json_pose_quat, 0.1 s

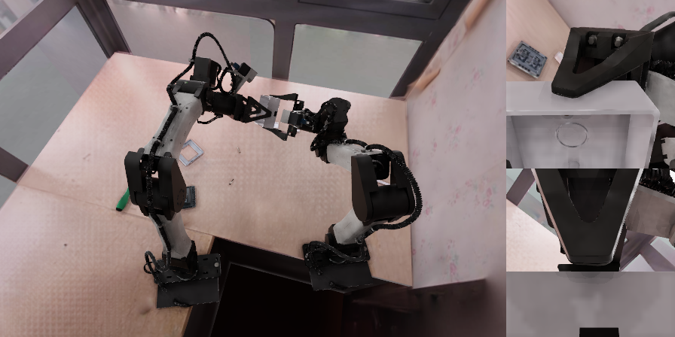R 364 -62 268, 35 93 7, 69 -31 66, 86. L 358 -38 282, -6 -94 -34, -72 -20 66, 94. Camera -142 23 865, 48 -3 -88, -10 -99 -2
{"right": {"position": [0.364, -0.062, 0.268], "rotation": [0.176, -0.388, -0.561, -0.709], "gripper": 0.086}, "left": {"position": [0.358, -0.038, 0.282], "rotation": [0.535, 0.746, -0.339, 0.204], "gripper": 0.094}}

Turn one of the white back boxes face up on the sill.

{"right": {"position": [0.361, -0.060, 0.271], "rotation": [0.183, -0.376, -0.568, -0.709], "gripper": 0.045}, "left": {"position": [0.363, -0.037, 0.277], "rotation": [0.524, 0.752, -0.339, 0.210]}}
